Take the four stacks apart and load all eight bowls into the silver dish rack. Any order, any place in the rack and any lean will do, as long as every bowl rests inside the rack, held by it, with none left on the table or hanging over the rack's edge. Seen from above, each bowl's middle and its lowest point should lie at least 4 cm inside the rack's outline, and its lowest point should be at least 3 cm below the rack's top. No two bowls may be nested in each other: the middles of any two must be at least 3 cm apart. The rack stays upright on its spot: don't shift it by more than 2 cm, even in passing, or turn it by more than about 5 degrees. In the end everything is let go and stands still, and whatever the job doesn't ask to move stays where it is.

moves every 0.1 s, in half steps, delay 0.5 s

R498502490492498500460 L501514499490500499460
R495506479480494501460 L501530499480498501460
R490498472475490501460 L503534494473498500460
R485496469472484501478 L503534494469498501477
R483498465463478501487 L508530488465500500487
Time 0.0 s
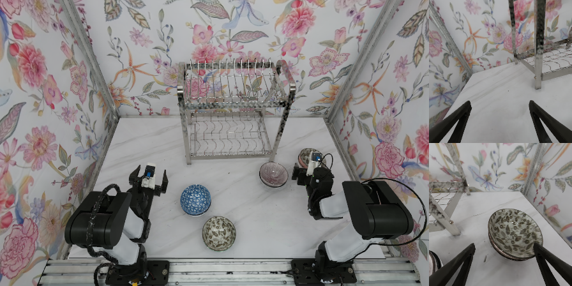C549 R600695392518532593598492484093 L443685379501508600596527497093

R481500458456470503500 L509530484459500500500
R480494457449464502500 L513526477456500500500
R477492454448458501500 L514524473452500502500
R480502460448460498500 L517520464449500502500
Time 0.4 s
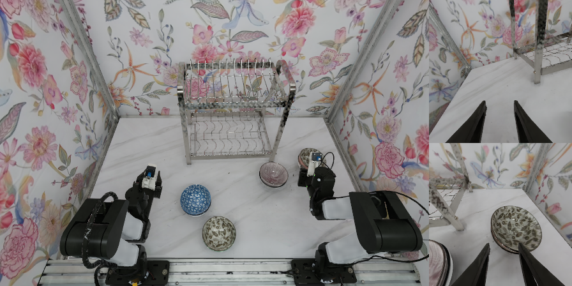C549 R598694389513539591599492489034 L443688378501517598596527495034

R481510461449464496500 L517516458445500504500
R488508472462472494500 L519512447441502505500
R494500486473480494500 L520512440435504508500
R500496494486488495500 L527512427430508511500
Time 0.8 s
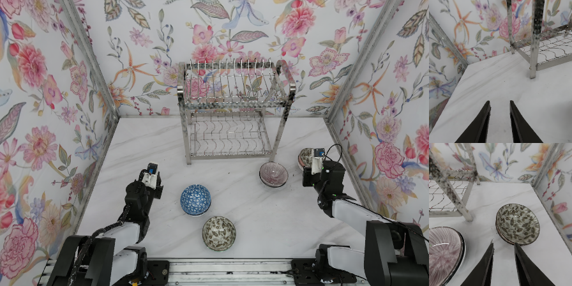C549 R597688385502553585600492503033 L445687376502529596596527489033

R503492503496494496500 L532512418426512516500
R503492503 L541502402433518520500
R503492506 L545492392443524521500
R503492506 L553504369454534523500
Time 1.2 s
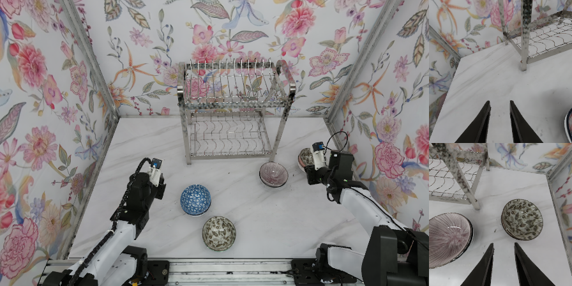C549 R596687383493567574598492517033 L450684371505549587595526480033

R502490504 L555512358463540523500
R503490506 L559520356478546518500
R503490506 L558520363492546512500
R502490504 L562514377504544501500
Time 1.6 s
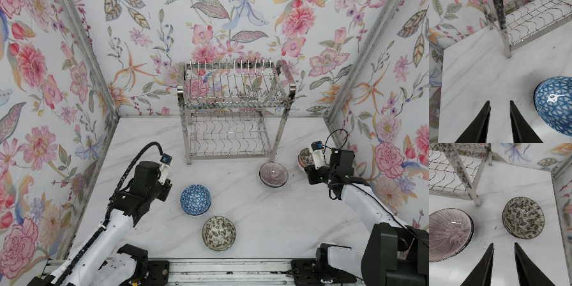C549 R596687382492569572598491519033 L460680361511572569589524461033

R500494503 L562518386510544493500
L555518399511538488500
L554514409511536483500
L553510416509534481500
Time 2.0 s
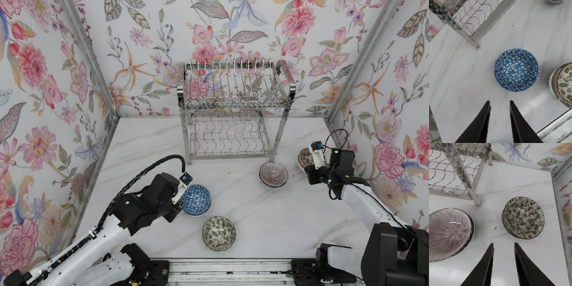C549 R596687383492569572598491519033 L475681339526580555569524432033

L553510419509534481500
L538508435507528487500
L523508448504524493500
L512504478503510497500
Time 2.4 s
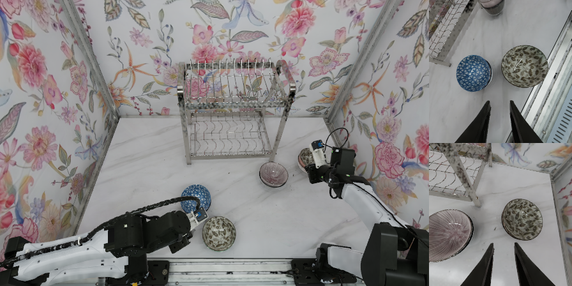C549 R596686383492569572597490520033 L487684317547576545542525413033

L504502496
L500504506
L499504507
L499504507
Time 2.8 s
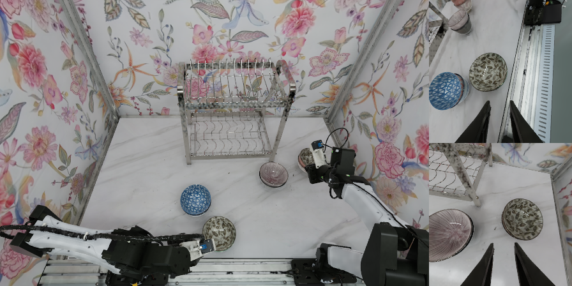C549 R596686383492569572597490520033 L494686303561572532522524405033

L499504507
L497504506
L499502504
hold
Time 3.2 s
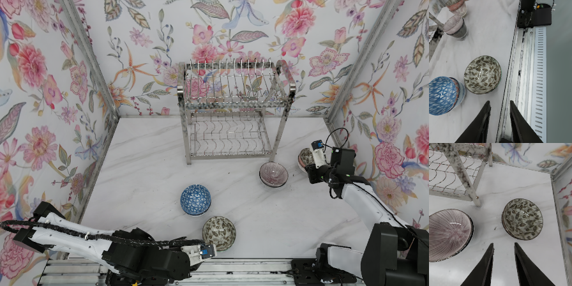C549 R596686383492569572597490520033 L494686302563571531520524405033

hold
hold
hold
hold
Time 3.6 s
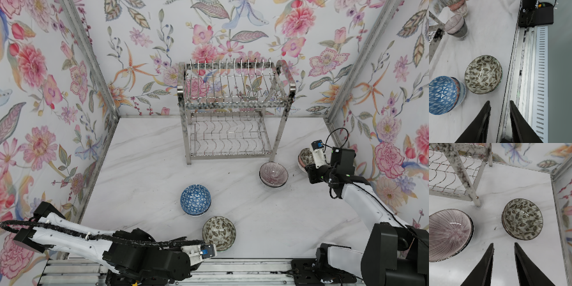C549 R596686383492569572597490520033 L494686303562571533521525406033

R501492531508504500500 L532506497497506494500
R504486564517506499500 L564512496492512488500
R501500588517506499500 L585524505492512488500
R498512596517506499500 L597526510492512485500
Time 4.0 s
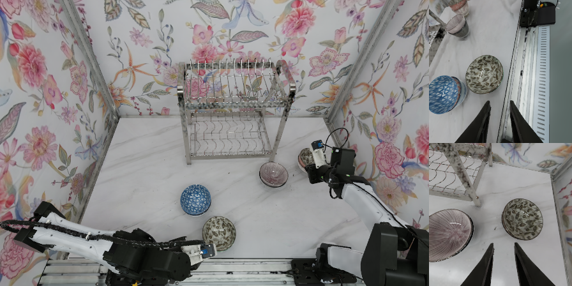C549 R596686383492569572597490520033 L494686303562571533522525406033

R489522580511502500500 L590522512494512486500
R490528561508502500500 L581518512497510486500
R490526540503502500500 L556516510497506492500
R490528529500500500500 L534520507497504497500
R491514519 L520508502
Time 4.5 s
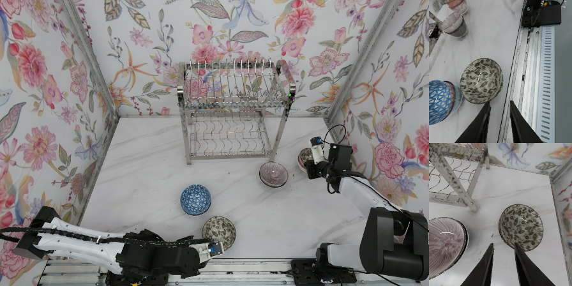C549 R597689392493567573598490518033 L502693306561572533523524406033

R493504513 L513502498497506497500
R495494509 L510494495497506494500
R493492507 L510494495498506496500
R495494506 L507496495497506497500
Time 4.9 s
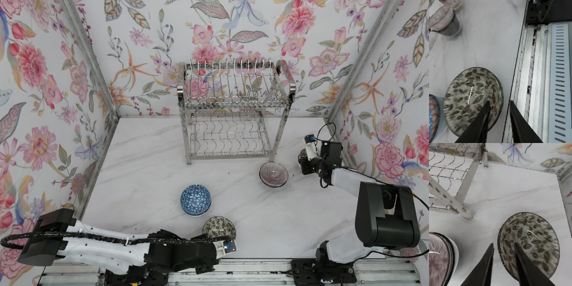C549 R596696399492569572598491519033 L509699309560573533523524406033

R495494506 L507496495497506497500
R495496506 L504496496
R497498503 L504496496
L503498497
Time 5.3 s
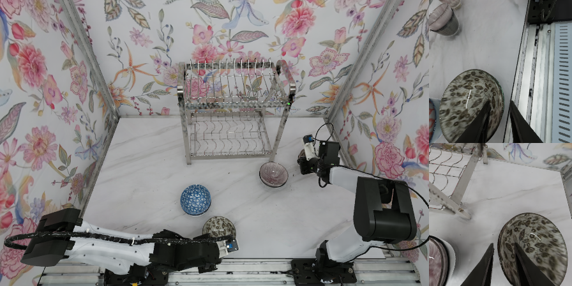C549 R596697399492569572598491519033 L510700310560573533524524406033

hold
hold
hold
hold
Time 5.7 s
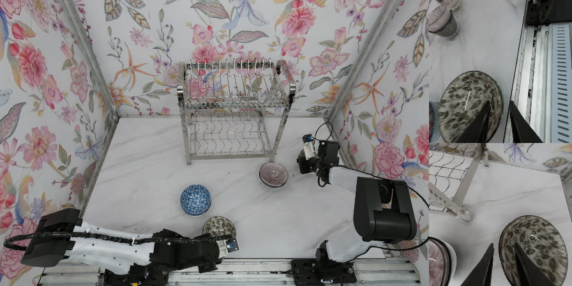C549 R595697400492568573598491519033 L511700309561573531522523405033

hold
hold
hold
hold
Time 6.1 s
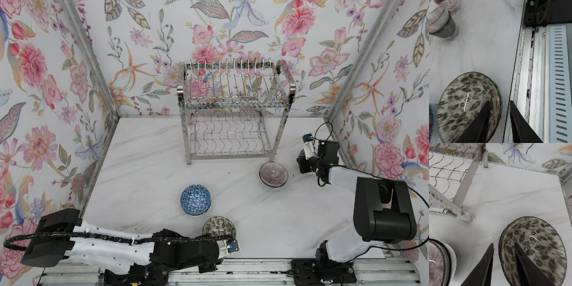C549 R595696401492568573598491519033 L511700309561573531521522405033

R499502499500500500468 L500500500500498500467
R499502499500500500468 L500500500500498500468
R499502499500500500487 L500500500500500500486
R501504496
R501502496
R501502496
R500502497
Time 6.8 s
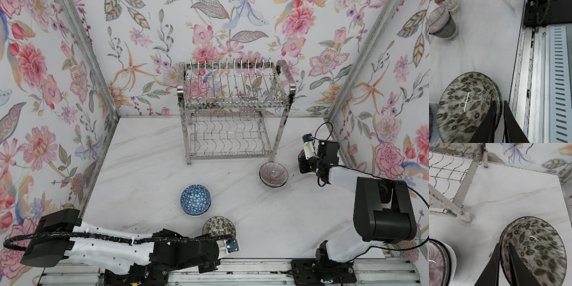C549 R595696401493567574598491518006 L511699309562572531521522405005

R501502496
R501502496
R500502497
R500502497
R500502497
R501502496
R500502497
hold
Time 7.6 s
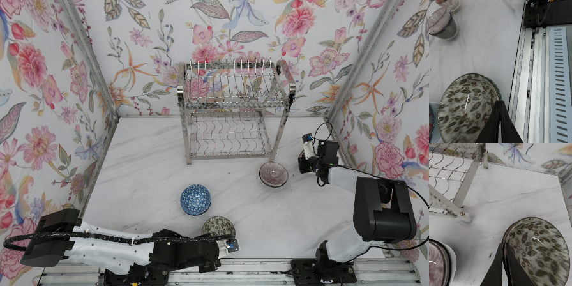C549 R595696401493567574598491518006 L511699309562572531521522405005

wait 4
R502460504504500498496
R503418514511500497496
R502400513511500497496
R501384523515500495496
R495378523518502495496
R492382517517502494496
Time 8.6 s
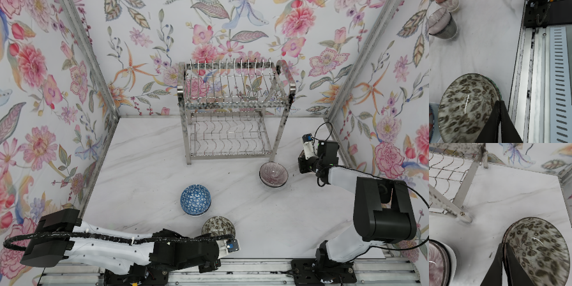C549 R595696400493567574598491518006 L511699309562572531521523405005

R466388499517500494496
R444390487519498491496
R407388474527490492496
R384386472532486492496
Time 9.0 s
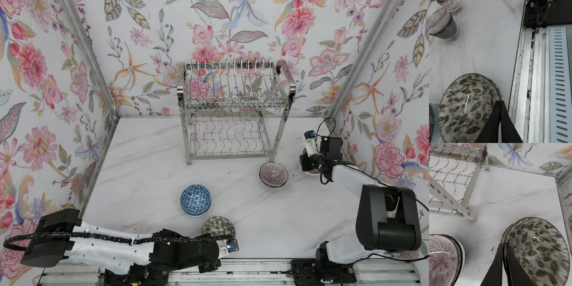C549 R594686399493568573598490518006 L511699309562572531521523405005

R367386478538482497496
R361392486543480501496
R358410494538478506496
R357418502539476508496
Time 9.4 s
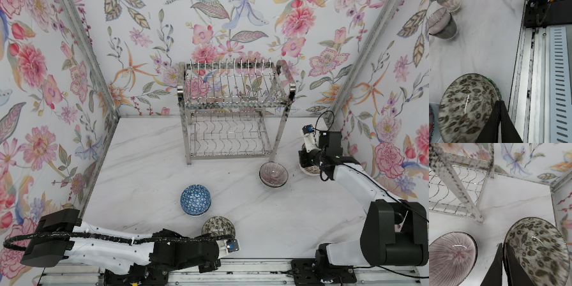C549 R585677394492567574596486523006 L511699309562572531521523405005

R360420507539474511496
R363422510536472514496
R396432513530478514496
R424436514526486513496
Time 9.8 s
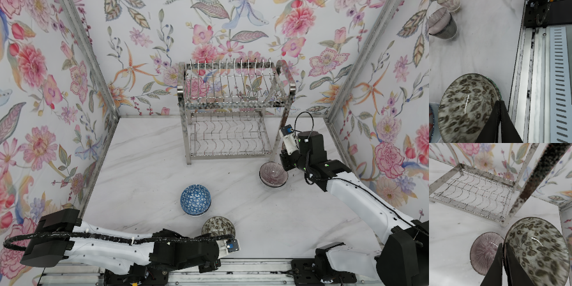C549 R560667387479559578590481538006 L511699309562572531521523405005

R456430522525494515496
R468428525523498513496
R477428528523500513496
R479428529523500513496
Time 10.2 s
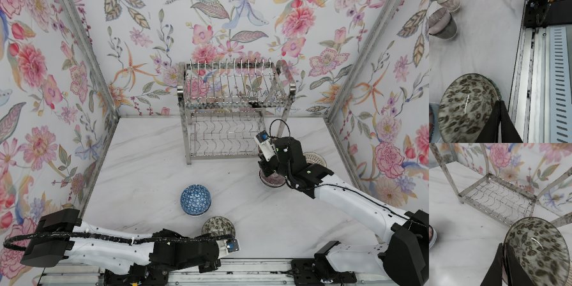C549 R540667382465555575582479554006 L511699309562572531521523405005

R479428529523500513496
R479428529523500513496
R481432526522500512496
R485448519519500509496
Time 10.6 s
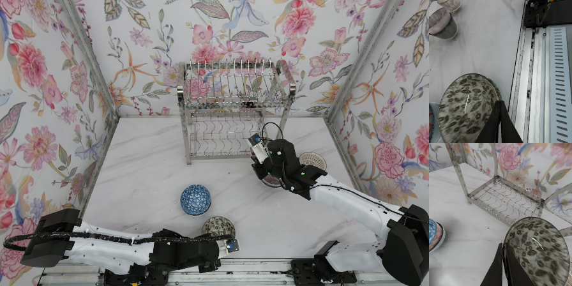C549 R537667381462555575581479556006 L511699309562572531521523405005

R492468512512500505496
R497488506506502503496
hold
hold
hold
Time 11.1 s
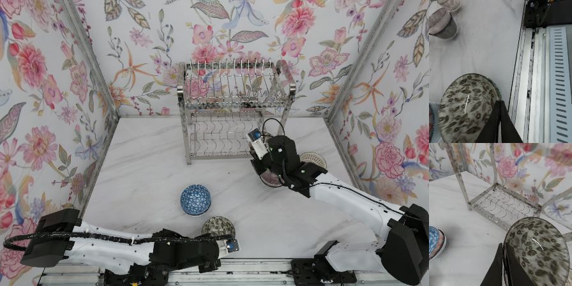C549 R535660384460547579581479554006 L511699309562572531521523405005

hold
hold
R494506527509500505496 L502466504503498497496
R488510557519500512496 L506430508505498494496
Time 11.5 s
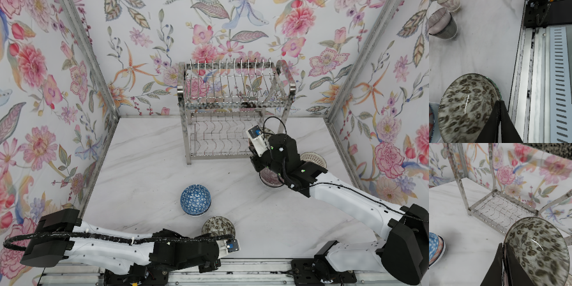C549 R534658385460544580582478553006 L511699309562572531521523405005

R487514597529504516496 L506412511505498494496
R494516619535506518496 L519394515508498488496
R504528629530510514496 L531384523511498483496
R509534626527512512496 L537386531513496480496
R512532623522514509496 L551368566520492469496
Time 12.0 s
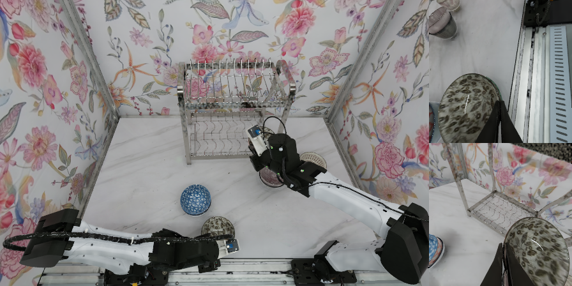C549 R532658388459541582582478552006 L509699309559575530520523405005

R512524625519516509496 L566348596528486458496
R521534628507520504496 L568344639533474452496
R531552629496524499496 L566346664539468449496
R538560624480526495496 L554366678538460450496
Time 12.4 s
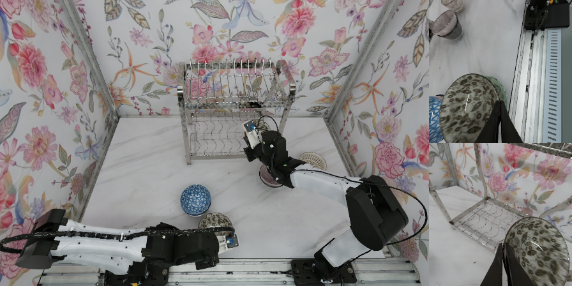C549 R532669407464532587587477544006 L509689310558575532522523405005

R542566617470528494496 L544380679536456452496
R538554595466526496496 L534394670533454452496
R531546575466522496496 L525400667533452452496
R522544553474514498496 L516406659533450452496
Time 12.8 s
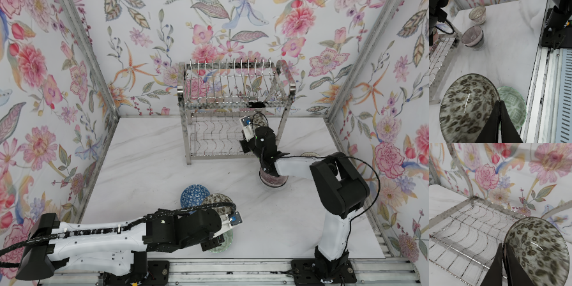C549 R533678428471529591590476536006 L513677328558568546538527411005

R514542540484508499496 L511408657532446451496
R515552519489504500496 L506416653532446453496
R516554509492504500496 L502424651531446455496
R519540503492504500496 L503436620527458465496
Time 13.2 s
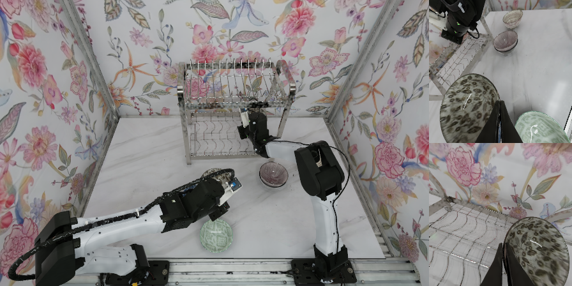C549 R535682447482537591594478527006 L512677351549562562559529425005

R518524501494504500496 L506444590524472474496
R518512501 L514430562526484478496
R518510501 L520418549529488478496
R518510501 L522410544530490479496
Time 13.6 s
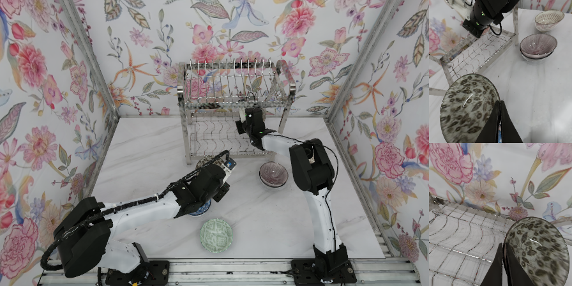C549 R534687452484540590594478526006 L510681370536558573578525442005

R518510501 L522408544530492479496
R517510502 L522412542530492479496
R514510499 L522414542530492479496
R507510498 L520422537526494481496
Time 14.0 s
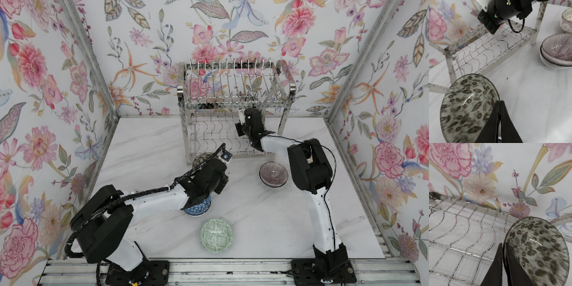C549 R534689452484541590594478526006 L508685376529560575583523449005

R501510496 L515438528522496485496
R498508496 L511458518516498488496
R498508496 L507474510511500491496
R498504496 L506484505507502495496
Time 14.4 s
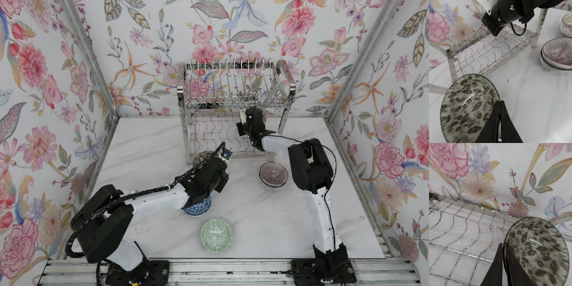C549 R537689453486541590595479525006 L508681378529556577585522452005

R498504496 L504492501
R497502497
hold
hold
